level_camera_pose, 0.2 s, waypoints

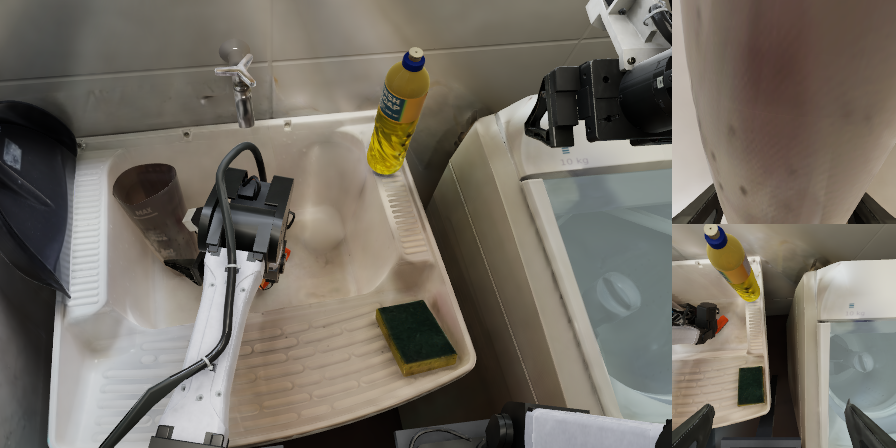R 275 335 329, -5 88 48, 99 -2 14, 92. L -202 846 440, -96 17 22, 24 8 97, 79. Camera 902, 9 86 51, 99 -11 0
R569584332495588548599498514092 L449711360404517522524508597079

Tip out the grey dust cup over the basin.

L449711360404517522523508597092
